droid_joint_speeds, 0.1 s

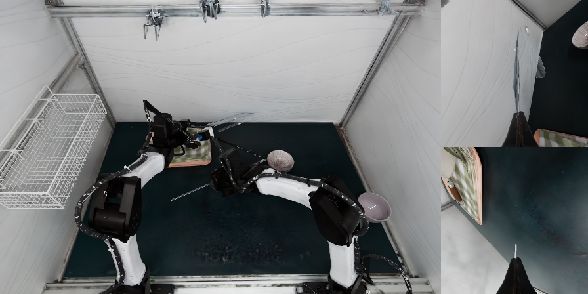R joints 44 114 81 -15 -11 104, 351 87 97, 34 59 -73, -71 -35 -61, 1. L joints -10 107 74 21 42 65, 503 104 247, 59 -79 -16, -52 -23 -82, 1. Camera -129 61 886, 64 -1 -77, -1 -100 0

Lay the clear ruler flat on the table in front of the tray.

[0.12, 0.42, 0.14, 0.35, 0.06, 0.07, 1.00, -0.01, -0.02, 0.01, -0.05, -0.03, 0.03, 1.00]
